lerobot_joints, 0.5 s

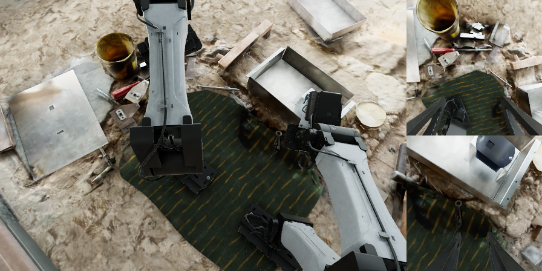R joints 29 68 45 -42 9 3, 247 -59 86, 42 7 -90, 39 -91 11, 45. L joints 44 65 78 -82 -8 -25, 145 340 228, 16 35 -92, 94 -35 3, 95. Camera -118 0 688, 29 25 -92, 65 -76 0
{"right_j1.pos": 29.5, "right_j2.pos": 68.4, "right_j3.pos": 44.7, "right_j4.pos": -42.3, "right_j5.pos": 8.8, "right_j6.pos": 3.1, "right_grip.pos": 48, "left_j1.pos": 43.7, "left_j2.pos": 65.0, "left_j3.pos": 77.6, "left_j4.pos": -81.7, "left_j5.pos": -7.8, "left_j6.pos": -25.2, "left_grip.pos": 100}

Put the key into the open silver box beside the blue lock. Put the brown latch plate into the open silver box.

{"right_j1.pos": 37.6, "right_j2.pos": 76.0, "right_j3.pos": 39.5, "right_j4.pos": -28.9, "right_j5.pos": 12.7, "right_j6.pos": 6.3, "right_grip.pos": 38, "left_j1.pos": 56.4, "left_j2.pos": 66.8, "left_j3.pos": 72.3, "left_j4.pos": -78.7, "left_j5.pos": -12.0, "left_j6.pos": -37.7, "left_grip.pos": 100}
